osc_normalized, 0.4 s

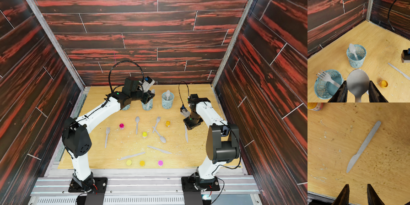R 299 -288 98, -1 0 -100, 48 -88 -1, 28. L 450 -45 251, 54 -67 -51, -76 -64 3, 31. Camera -114 -63 881, 62 1 -78, -1 -100 -1

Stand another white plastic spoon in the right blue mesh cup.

[0.000, 0.000, 0.000, 0.000, 0.000, 0.000, 0.38, 0.239, -0.211, 0.195, -0.361, -0.170, 0.174, 0.40]
